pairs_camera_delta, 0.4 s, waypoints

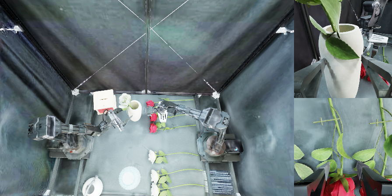R 120 138 1144, 5 45 89, -1 89 -45, 43. L -121 95 996, 82 -50 28, 57 75 -34, 61. Camera 1149, 2 -44 -90

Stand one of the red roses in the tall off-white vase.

R: position x=+1 y=+16 z=+26 grip=+1 | L: position x=+0 y=+0 z=+0
